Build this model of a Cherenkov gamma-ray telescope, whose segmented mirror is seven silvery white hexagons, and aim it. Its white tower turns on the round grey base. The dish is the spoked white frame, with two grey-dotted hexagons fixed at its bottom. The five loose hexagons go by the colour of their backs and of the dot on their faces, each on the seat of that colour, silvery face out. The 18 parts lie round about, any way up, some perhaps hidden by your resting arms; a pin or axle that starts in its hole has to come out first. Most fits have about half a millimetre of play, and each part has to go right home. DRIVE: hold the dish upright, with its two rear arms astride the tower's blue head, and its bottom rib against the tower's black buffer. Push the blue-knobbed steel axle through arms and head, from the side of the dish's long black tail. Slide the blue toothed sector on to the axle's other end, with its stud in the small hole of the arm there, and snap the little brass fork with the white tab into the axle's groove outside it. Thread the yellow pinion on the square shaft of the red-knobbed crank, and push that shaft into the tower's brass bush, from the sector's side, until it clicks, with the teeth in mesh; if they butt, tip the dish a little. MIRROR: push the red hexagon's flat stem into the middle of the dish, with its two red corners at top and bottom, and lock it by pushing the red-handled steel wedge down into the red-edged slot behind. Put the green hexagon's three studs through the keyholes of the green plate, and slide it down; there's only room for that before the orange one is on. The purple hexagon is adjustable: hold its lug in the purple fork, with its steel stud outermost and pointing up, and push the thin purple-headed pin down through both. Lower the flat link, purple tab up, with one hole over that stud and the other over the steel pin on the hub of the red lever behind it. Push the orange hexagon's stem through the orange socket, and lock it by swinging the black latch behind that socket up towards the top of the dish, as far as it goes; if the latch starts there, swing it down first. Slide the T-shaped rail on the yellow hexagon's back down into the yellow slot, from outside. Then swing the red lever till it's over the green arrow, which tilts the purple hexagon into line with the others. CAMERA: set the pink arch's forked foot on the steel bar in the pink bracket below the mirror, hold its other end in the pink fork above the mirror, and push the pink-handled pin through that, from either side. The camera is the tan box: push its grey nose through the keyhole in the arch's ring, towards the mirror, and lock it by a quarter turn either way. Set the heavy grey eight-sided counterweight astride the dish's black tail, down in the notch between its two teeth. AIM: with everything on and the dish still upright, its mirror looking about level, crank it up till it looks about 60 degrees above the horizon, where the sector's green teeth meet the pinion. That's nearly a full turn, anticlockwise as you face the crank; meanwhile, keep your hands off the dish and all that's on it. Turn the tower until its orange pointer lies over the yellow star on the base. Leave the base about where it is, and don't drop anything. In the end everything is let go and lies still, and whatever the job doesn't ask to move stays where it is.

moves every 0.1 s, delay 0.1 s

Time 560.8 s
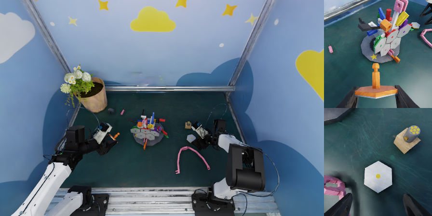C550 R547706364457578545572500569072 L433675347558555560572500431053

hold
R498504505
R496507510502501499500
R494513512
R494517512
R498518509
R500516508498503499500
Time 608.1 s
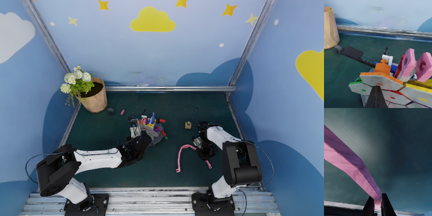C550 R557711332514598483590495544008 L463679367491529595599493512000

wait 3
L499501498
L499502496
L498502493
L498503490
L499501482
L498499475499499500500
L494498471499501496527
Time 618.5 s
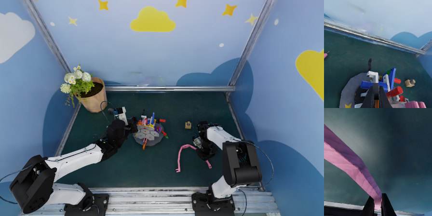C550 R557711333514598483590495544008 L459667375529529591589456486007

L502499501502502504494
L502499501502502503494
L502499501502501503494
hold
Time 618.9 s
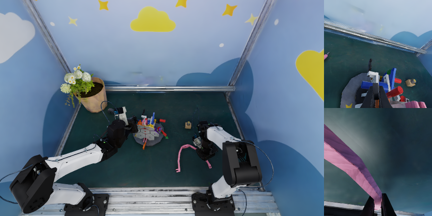C550 R557711333514598483590495544008 L459667375529529591589457485007

hold
hold
hold
hold
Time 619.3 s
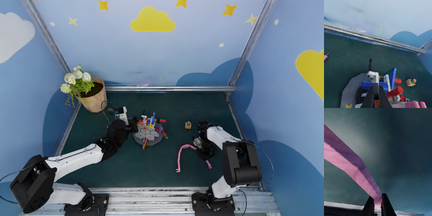C550 R557711333514598483590495544008 L459667375529528591590458484007

L500501502500501496494
L499501502500502492494
L497502502499502490514
L494504502499501490514
L497502500499501489511
L496504499497499487500
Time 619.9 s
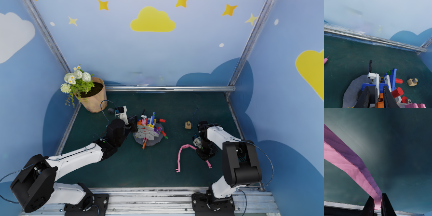C550 R557711333514598483590495544008 L459666376531527591590462481020

L494507492495498486500
L491506486495498486500
L486502474495498485500
L482496464495498485500
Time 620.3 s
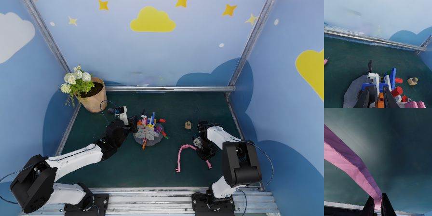C550 R557711333514598483590495544008 L458666374531526591590462480020

L476498465497499484513
L471507472497500484513
L465524489497501490507
L463533503497502495500
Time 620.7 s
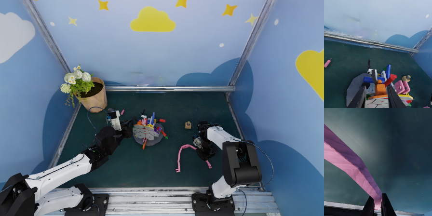C550 R557711333514598483590495544008 L451663366534521592589461476033

L467530509498502496500
L475529512497503498500
L480531514495503499500
L479534518493501500500
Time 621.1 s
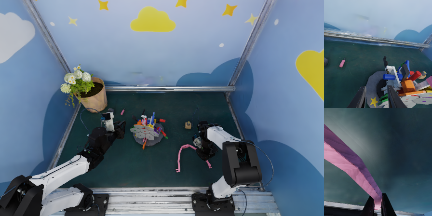C550 R557711333514598483590495544008 L442670371532523592592471476033

L483527511493501497500
L484522514494500497500
L484518520495500497500
L481521527494498498500
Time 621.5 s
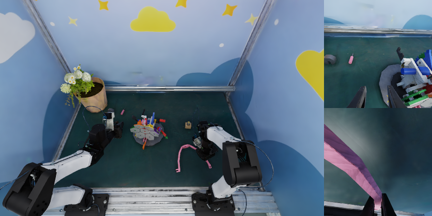C550 R557711333514598483590495544008 L436680377530532590595482475033

L480525528491498499500
L481526526490498499500
L481527526489498499500
L481533524486498499500
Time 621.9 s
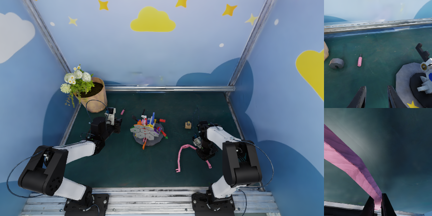C550 R557711333514598483590495544008 L431687388526539588597494475033

L481538523484498499500
L482539521483497499500
L483538522483497498500
L485535521484496496500
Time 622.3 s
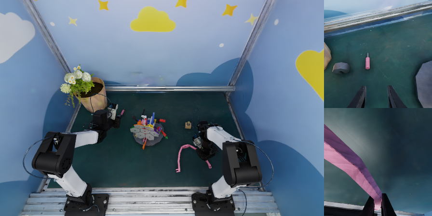C550 R557711333514598483590495544008 L426695400522549584596505472033

L486531518485495494500
L487527511486494492500
L489525507488493491500
L490523504489493489500
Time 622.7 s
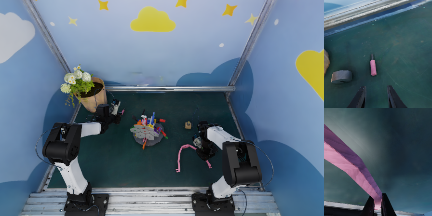C550 R557711333514598483590495544008 L424700409520556580594511469033

L491522503490492488500
L491519501490491488500
L491516499491491487500
L492515498492491487500
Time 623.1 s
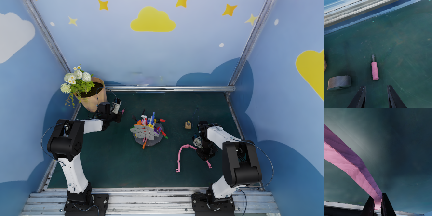C550 R557711333514598483590495544008 L424703413519559578594512468033

L492517498492491487500
L492518498492491487500
L493518499493490486500
L493515496493490486500
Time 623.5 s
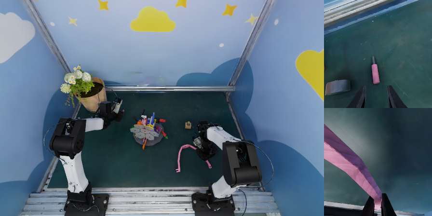C550 R557711333514598483590495544008 L424705415519560578593513467033

L492512495493490486500
L492509494494490486500
L492508494494490486500
L492510493494490486500
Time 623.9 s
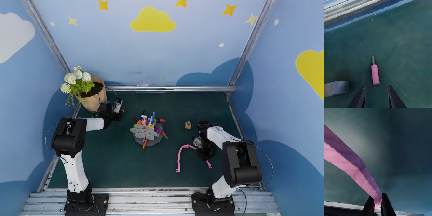C550 R557711333514598483590495544008 L424706415519561577593513467033

L492510493494490486500
L493510493494490486500
L496510493494491487500
L499509493495493489500
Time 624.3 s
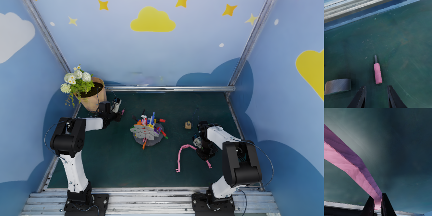C550 R557711333514598483590495544008 L422707415519561577595508470033

L501506495496494491500
L500504497497495493500
L500501499498496495500
L500501500499497497500
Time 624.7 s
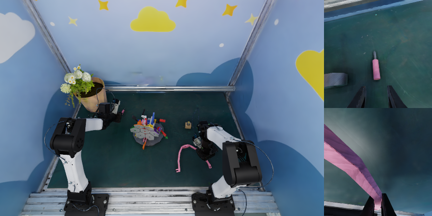C550 R557711333514598483590495544008 L423708414520562576596502473033

hold
hold
hold
hold
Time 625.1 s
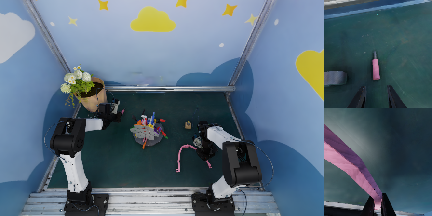C550 R557711333514598483590495544008 L423708414520562576597499475033

hold
L502506508500497501500
L503511515499495501500
L503509517500495501500
L504502521502496501500
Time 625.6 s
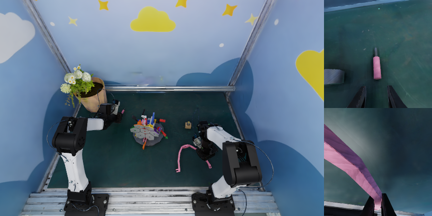C550 R557711333514598483590495544008 L422713415518565574597498477033

L505496520504498500500
L505495519504499500500
L504497516503499500500
L504496515503499501500
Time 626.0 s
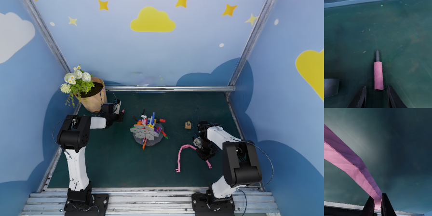C550 R557711333514598483590495544008 L423716418517565574598498479033

L505494516504499501500
L505493515504500501500
L505494514504500501500
L505496514503500500500
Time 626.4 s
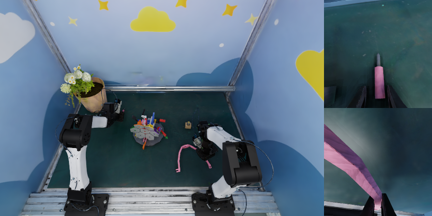C550 R557711333514598483590495544008 L423717421516565574598498480033

L505497512
L504497509
L504497506
L504497505
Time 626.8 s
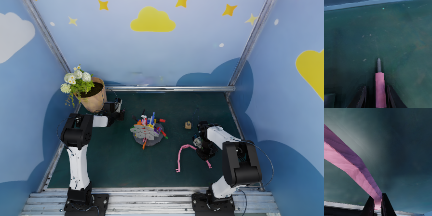C550 R557711333514598483590495544008 L423717423516564575598498480033

L504497505
L504497505
L504497504
L502497503
L501497502
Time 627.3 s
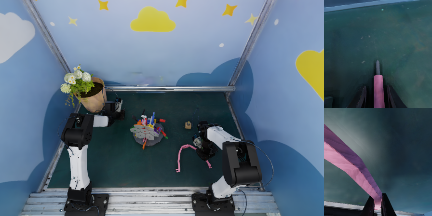C550 R557711333514598483590495544008 L425717424517563575598499480033

L500497502
L499497501
L499497501
L500498501
L500498501
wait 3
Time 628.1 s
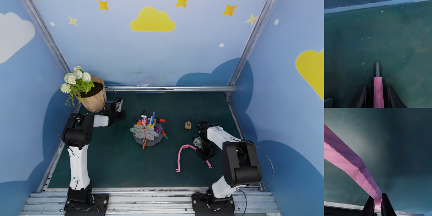C550 R557711333514598483590495544008 L425717424516563576598499480033

hold
L502499500
L503498500
L503498500
L502499500
L501499500500499501468
L500499500500499501468
L500499500500499500487
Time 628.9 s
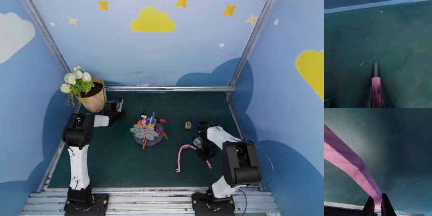C550 R557711333514598483590495544008 L425717424516563576598499480013

L500499500500500500489
L500499501500500500489
L500499500500500500489
hold
hold
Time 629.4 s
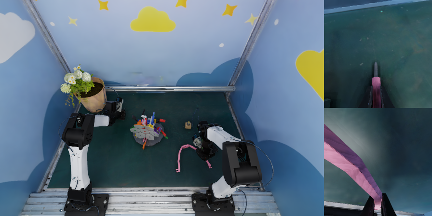C550 R557711333514598483590495544008 L425717424515563576598500480012

L500497500
L500494499
L500484500
L500474500
L500475500
L500476501
L500480502
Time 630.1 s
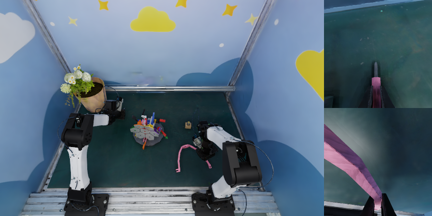C550 R557711333514598483590495544008 L425715424515565574598499480012

L500485501
L500485501
L500484502503500500490
L500485502503500500490
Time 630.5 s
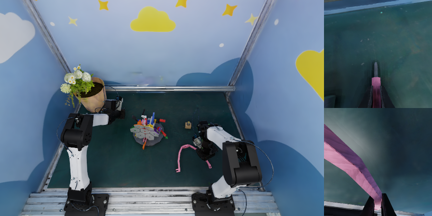C550 R557711333514598483590495544008 L425713424515565574598499480012

L500489502
L500496501
hold
L500502500
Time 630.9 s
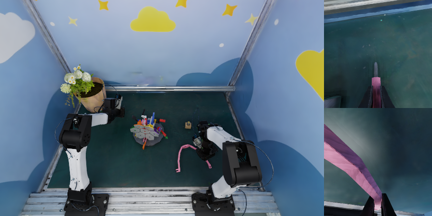C550 R557711333514598483590495544008 L425710424515563576598500481012

L500502500
L500502500
L500502500
L500502500
L500502500
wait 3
R493495502503496501493 L500502500
R487491504507491503493
R475482508514482505493
R467474512520475506493
R458468517525469508493
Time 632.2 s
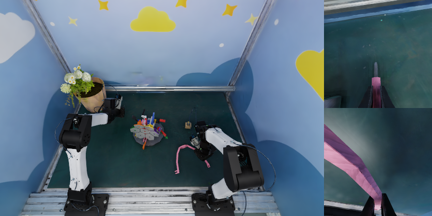C550 R551707334513599495583491556008 L425710424515563576598500481012

R453467519527466509493
R451466519528464509493
R449465520529463510493
R447464521531463509493
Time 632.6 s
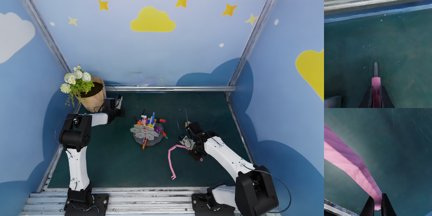C550 R539698337504598521562481576008 L425710424515563576598500481012

R446462522532463509493
R444460522534463509493
R444456524536463509493
R442453523538464510493
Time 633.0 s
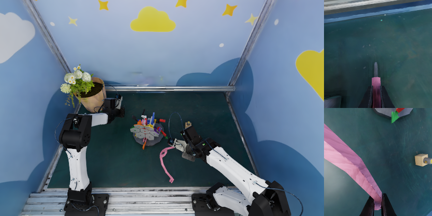C550 R522688341482586548529458586008 L425710424515563576598500481012

R440450523540464510493
R439447521542465511493
R438443520544466511493
R439438518547467512493
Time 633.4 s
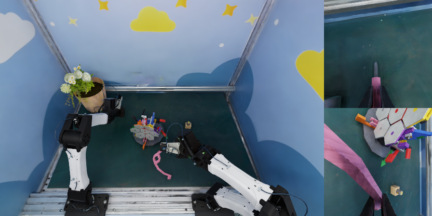C550 R509681344461570560505436577008 L425710424515563576598500481012

R439434517549468513493
R440433515551471513493 L501493493502505501490
R441432512553472514493 L502484486505510503490
R444434509553475514493 L505470469510521508490
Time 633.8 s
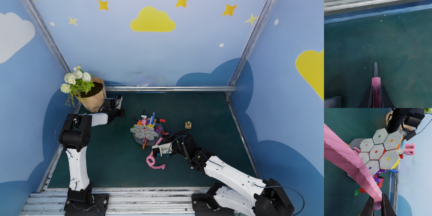C550 R491671349436540565488411543008 L425711423516563576598501478012

R447434507553477515493 L508453457516530511490
R453440506549480514493 L510436449524537514490
R459445504546483514493 L510431447529541515490
R468451503539487513493 L512438443530542517490
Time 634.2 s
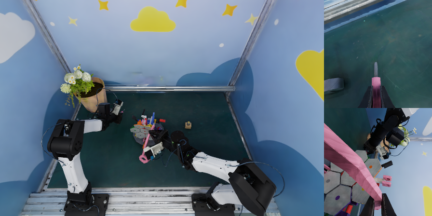C550 R476667353421515559486401506008 L426700407531556577586517452012

R473454503534489513493 L514447442530541518490
R481453504529492513493 L516452442531540519490
R486454506525494513493 L516454443532539519490
R492465505519496511493 L517456445533538519490
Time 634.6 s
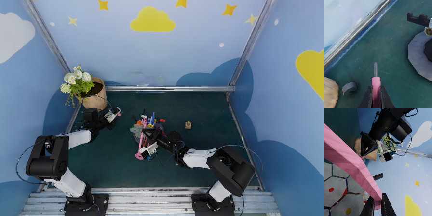C550 R470667354416503554488401488008 L428687392548543576564542435012

R494476504514497509493 L518459445533537518490
R495476502511497508493 L519464446533536518490
R495475500509497508493 L520469446532535517490
R495475499508497507493 L521473450531534516490
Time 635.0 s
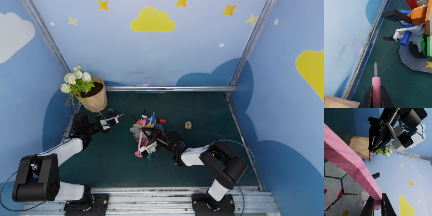C550 R469667356415498553491402481008 L431671378568527569527577443012

R495475498508498507493 L522476454530533515490
R495475498508498507493 L524480463526530512490
R496475499508498507493 L525483471522527510490
R497475500508498507493 L527486483517523507490
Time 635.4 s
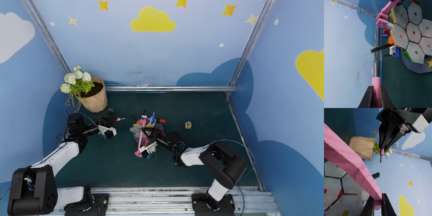C550 R469667356415497553491402481008 L437664369581519555502593464012

R497475500508498507493 L530488491513521504490
R496475499508498507493 L528496496506516502490
R496475499508498506493 L523501498502510501490
R496475499508498506493 L519502496501506500490
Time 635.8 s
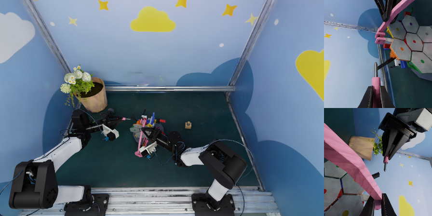C550 R469667356415497553491402481008 L445662369588518544493596475012

R497475499507498506493 L519502495500504499490
R496475499507498507493 L512502497
R496476499507498506493 L505503498
R497477498507498506493 L500504498496500499490
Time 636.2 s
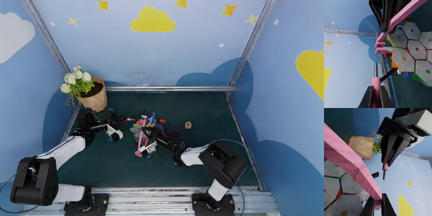C550 R469666357416496553491402480008 L450662369590517541492597478012

R497479498506498505493 L500504497496500499490
R497482497505498505493 L500504496496500499490
R497484496504498504493 L500504496496500499490
R497484496505498504493 L500504496496500499490
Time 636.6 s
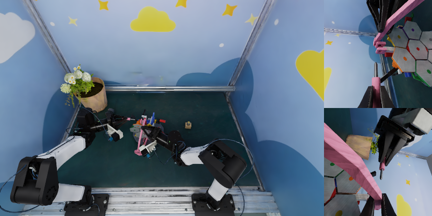C550 R469665357416494553493403478008 L450662369590516541492597478012

R497484496504498504493 L500504497497500500490
R497485496504498504493 L500504497
R497485497504498504493 L500503497
R497485496504498504493 L500502497
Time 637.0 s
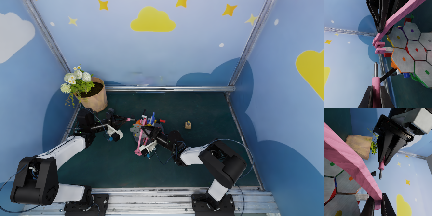C550 R469665357416494553493403478008 L450662369590517541493597476012

R497485496504498504493 L500501498
R497485496504498504493
R498485496504498504493 L500498499
R498485496504498504493 L500497499
